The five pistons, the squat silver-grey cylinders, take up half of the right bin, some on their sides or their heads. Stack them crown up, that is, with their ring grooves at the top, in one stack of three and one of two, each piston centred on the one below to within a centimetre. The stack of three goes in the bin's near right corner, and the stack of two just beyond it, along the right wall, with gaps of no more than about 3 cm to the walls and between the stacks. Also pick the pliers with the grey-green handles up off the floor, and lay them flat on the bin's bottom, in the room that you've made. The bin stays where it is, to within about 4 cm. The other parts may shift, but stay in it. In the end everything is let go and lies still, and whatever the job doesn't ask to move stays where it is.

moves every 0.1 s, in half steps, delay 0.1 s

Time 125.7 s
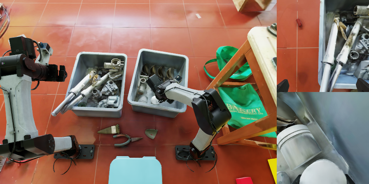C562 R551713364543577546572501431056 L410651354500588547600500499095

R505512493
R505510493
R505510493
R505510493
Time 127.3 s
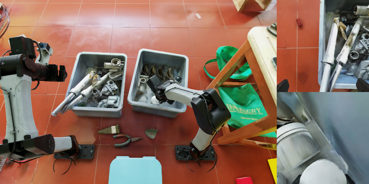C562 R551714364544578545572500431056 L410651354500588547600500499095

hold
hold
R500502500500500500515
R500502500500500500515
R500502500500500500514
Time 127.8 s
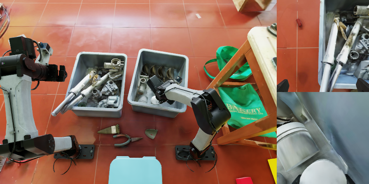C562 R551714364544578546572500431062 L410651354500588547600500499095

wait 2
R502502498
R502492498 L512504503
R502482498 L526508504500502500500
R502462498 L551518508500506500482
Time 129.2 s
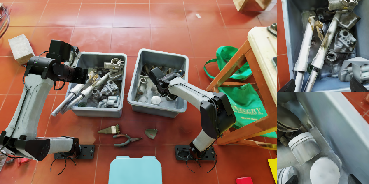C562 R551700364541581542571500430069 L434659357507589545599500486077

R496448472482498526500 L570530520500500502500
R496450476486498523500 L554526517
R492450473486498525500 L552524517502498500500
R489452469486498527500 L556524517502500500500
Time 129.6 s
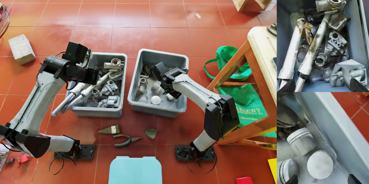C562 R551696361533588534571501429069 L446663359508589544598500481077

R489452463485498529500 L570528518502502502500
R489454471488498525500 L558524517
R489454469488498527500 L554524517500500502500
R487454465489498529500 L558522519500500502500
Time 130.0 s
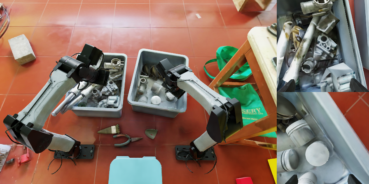C562 R551692358525593528570502429069 L456667360510590543597501476077

R488452459487498533500 L570524520502502502500
R487454467491498529500 L560516517
R487454465493496529500 L558510521506500497500
R485456463491496531500 L562506525506500497500
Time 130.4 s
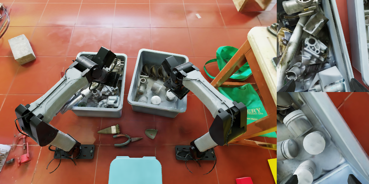C562 R551689354514597521569506428069 L467672361510591541596501472077

R484454459491496535500 L577512527506504499500
R487456467495496531500 L562510521
R483454465495496531500 L562512519504502500500
R483454463495496533500 L562510519504502500500
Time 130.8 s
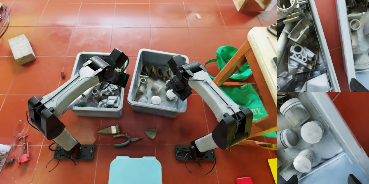C562 R550686349502599515568510428069 L478676363512591540595502468077

R482452459493496537500 L576514523504504500500
R485456465497496530500 L562514519
R483456463497496532500 L560516517502504500500
R481456462497496534500 L562516519504504500500
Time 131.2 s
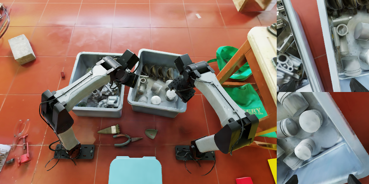C562 R549682345489599511566516427069 L489680366514591539593502464077

R482454457497496536500 L576518521504504500500
R483458463499496530500 L564516516
R482462459499494530500 L564520514502504502500
R482464457497494530500 L562520517502504502500
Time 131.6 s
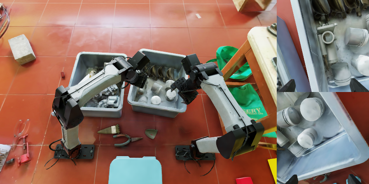C562 R549678341476597509564522426069 L501684368516591538592501460077

R484464455497496532500 L574522520502506502500
R485468461498496526500 L557522513
R483476469498494520500 L555528509500504504500
R484482479499494514500 L555530509498504504500
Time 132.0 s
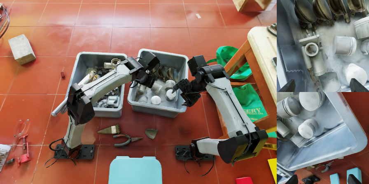C562 R548675337467594508561528426069 L512688370518591539590501456077

R489486485501496510500 L570532514498506504500
R491486487501498508500 L553532507498506504500
R493488487501498508500 L544540502497506506500
R493488489501498508500 L536542499497506508500
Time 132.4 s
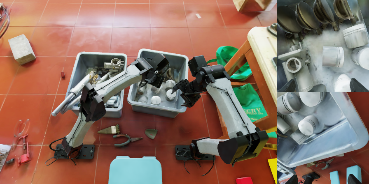C562 R548675336465594507561528426069 L522691373520590539588500453077

R493488489501498508500 L545538506499506506500
R493486489503498508500 L540540502497506506500
R493486489503498506500 L524534496497506508500
R493488489503498506500 L507534493497504508500
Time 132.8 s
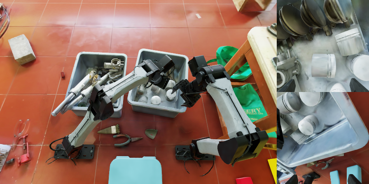C562 R548675336465593507561528426069 L531697375521590538587500451077

R493486489503498506500 L495532492497504506500
R493488489503498506500 L495532494497504506500
R493486489503498506500 L496532496497504506500
R493486489503498506500 L502516500
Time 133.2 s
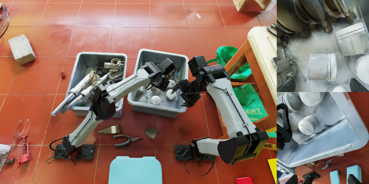C562 R548675336465594507561528426069 L530701374519591536586502450077

R493486489503498506500 L502520500
R493486489503498506500 L500526498
R493486489503498506500 L498524498498504502500
R493488491503498506500 L500514498
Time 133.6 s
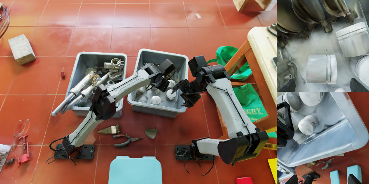C562 R548674336465593507561529426069 L530705374519592536586502449077

R495492492 L502504498
R496496496
hold
hold
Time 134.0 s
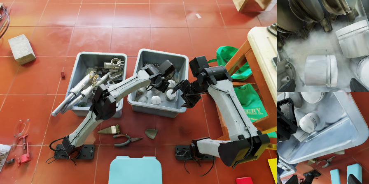C562 R547673335463593508561530427069 L531705374519591536586502449077

hold
hold
hold
L498496500
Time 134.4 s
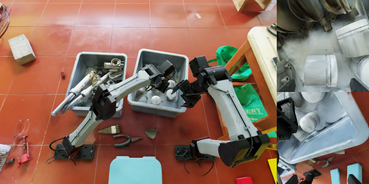C562 R547673335463593508561530427069 L531706374519592535585502448077

L498494500
L500494500
L500494500
L500494500
L500494500
L500494500
L500494500
L500494500
L500494500
L500494500
L500494500
L500494500
L498494500
L498494500
L500494500
L500492502
L500492502
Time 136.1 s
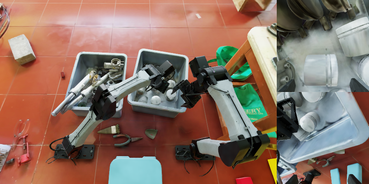C562 R547673335463592508561531427069 L530706373519592535585503448077

L500500502
L500508504504498498500
L500522504
L501526506
L505520510506498495500
L509504511505498493500
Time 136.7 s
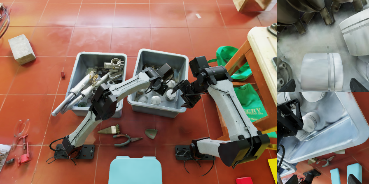C562 R547673335463592508561531427069 L529713372517593534585503448077

L509496511505498493500
L509496511505498493500
L505504508504498496500
L503508506
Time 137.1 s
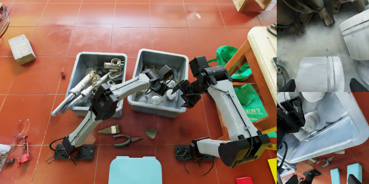C562 R547673335463592508561531427069 L530715373518592535585503448077

L505508506
L505508506
L505504506
L502500504
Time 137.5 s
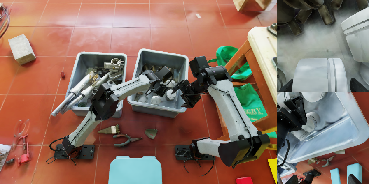C562 R547673335463592508561531427069 L530717373519592535585503448077

L504494504
L502494504
L502494504
L502494504
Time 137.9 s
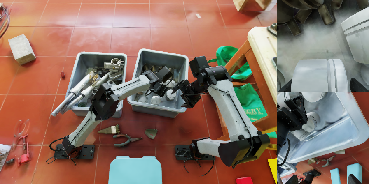C562 R547673335463592508561531427069 L530717373519592535585502448077

L502494504
L502494504
L502494504
L502494504
L502496504
L502496504
L502496502
L500496502
L500496502
L500496502
L500496502
L500496502
L500496502
L500496502
L500496502
L500496502
L500496502
L500496502
L500496502
L500496502
L500496502502500500460
L500496502502500500460
L500496502502500500460
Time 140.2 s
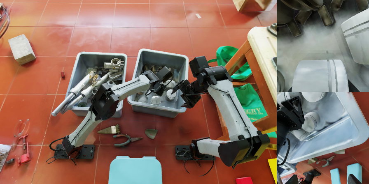C562 R547673335463592508561531427069 L530717374519591536585502448053

L500496502502500500460
L500496502502500500460
L498496502502500500460
L498484502
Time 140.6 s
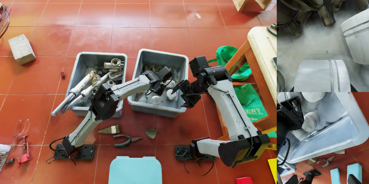C562 R547673335463592508561531427069 L530717374519591536585502448054

L500472502502498498490
L488446495499492488490
L477420488496486478490
L481424488498488478490
R493494507496500504500 L481416492497484470490
R485488513495500508500 L477422494497480464490
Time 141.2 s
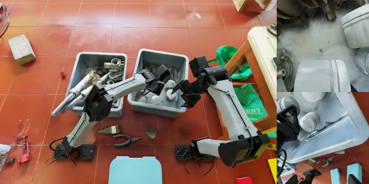C562 R547673335463592508561531427069 L527708370523591535587497451054

R483486516495500510500 L477450492493482470490
R469472531490502521500 L475442492493480466490
R455460540485502531500 L479430492494478460490
R459464540487502529500 L483442491495482466490
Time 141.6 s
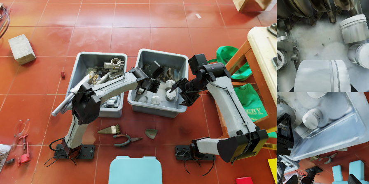C562 R544670338456590504559532426069 L520699367532588535590483461054

R453462538483504534508 L481428492495480462490
R447456537479504538508 L483422493494478458490
R455458534481504534505 L483442493493482466490
R451458538479504536500 L479434492493482464490
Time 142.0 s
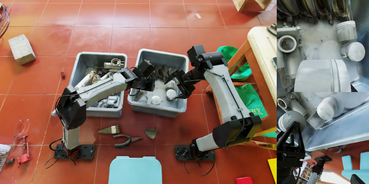C562 R537665346443582499554536424077 L515689364541584537590469471054

R447456537475506538500 L479430490494480460490
R455460532479506534500 L481446490493484466490
R449458537477506538500 L479434490495482464490
R445454537475506540500 L481426492494480460490
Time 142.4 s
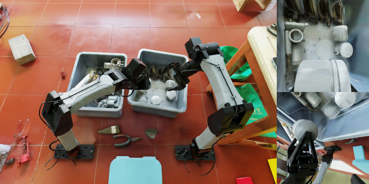C562 R531661351432573493548537420078 L510680361549578539587456480054

R453458534479506536500 L483444493495484466490
R450464530477504534500 L483440493495484466490
R454468524477504532500 L488444497495486468490
R452468526477504530500 L488452495495486470490
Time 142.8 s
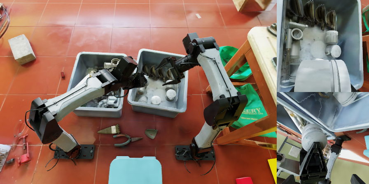C562 R525656356423563490541538417078 L506673359555573542582445488054

R458474522478504528500 L490454497496488472490
R459482512480502524500 L494460499498490476490
R463488507484502522500 L496466502498492480490
R466494505488502519500 L498470504498494482490
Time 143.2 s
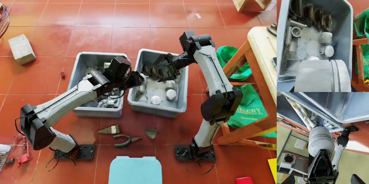C562 R520654359417553487536535414078 L503667356559568544577437494054

R468502507487502517500 L501474506499496484490
R472502504489502515500 L500474504499496484490
R472496504491502517500 L500476504501496486490
R474494502491502517500 L500474502501496486490
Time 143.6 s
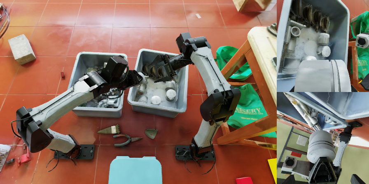C562 R516656359414548485534533412078 L501664356560566545574433498054

R480490500493502515500 L503478506501498488490
R486484499497502512500 L505482508501500490490
R490480499499500510500 L507488509501500492490
R492478497499500508500 L507490509501500492490
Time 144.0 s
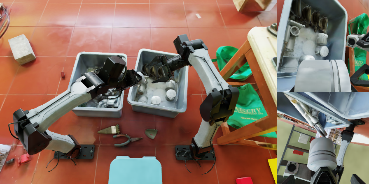C562 R515658360412546484533532411078 L500663355561565546573432499054

R493478495499500508500 L507490509501500492490
R493478495499500508500 L507490509501500492490
R493478495499500508500 L507490509503502494490
R493478495499500508500 L507490509503502494490
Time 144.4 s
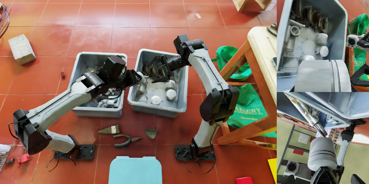C562 R515657360412545484532532411078 L500663355561565545573431500054

R494478497501500508500 L509490509503502494490
R494478497501500508500 L509490509503502494490
R493478495501500508500 L507490509503502494490
R493478495499500508500 L509490509503502494490
R493478495499500508500 L509490509503502494490
R493480495499500508500 L509490509503502494490
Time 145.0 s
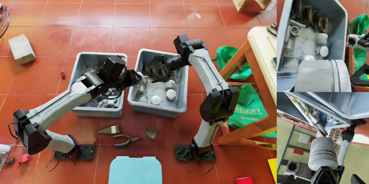C562 R514657360412545485532532411078 L500663355561564545572431500053

R493480495499500506500 L509490509503502494490
R493480495499500506500 L509490509503502494490
R493480493499500506500 L507490507503502494490
R495480494499500506500 L505494508
R495480494499500508500 L504498504
R495480494499500508500
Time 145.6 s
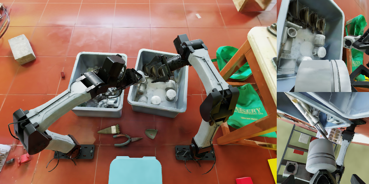C562 R514657360412545484532532411078 L501661356563562546571429499053

R495480494499500506500
R495480494499500506500
R495480494499500506500
R495480494499500506500
R495480494499500506500
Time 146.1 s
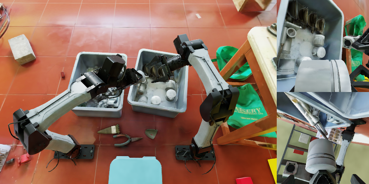C562 R514657360412545484532532411078 L501661356564562546570429498053

R495480494501500506500
R496482496
R496486498
R498492500
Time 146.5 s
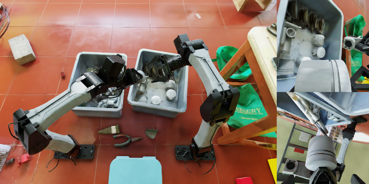C562 R514655359411543484531532411078 L501661356564562546570429498053

R498494500
R498494500
R488492499
R480490498502498498500
R467496495
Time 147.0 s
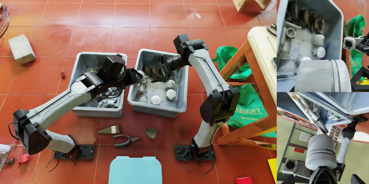C562 R513655358411543484532531411078 L501661356564562546570429498053

R464504497
R468512501
R480516506
R485518509502506496500
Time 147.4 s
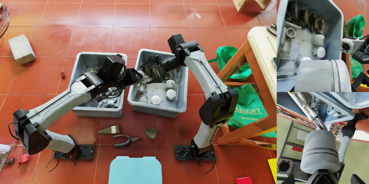C562 R507654356411542482533532411078 L501661356564562546570429498053

R487520511502506496500
R485520507502504496500
R485518507504502496500
R485518507504502496500
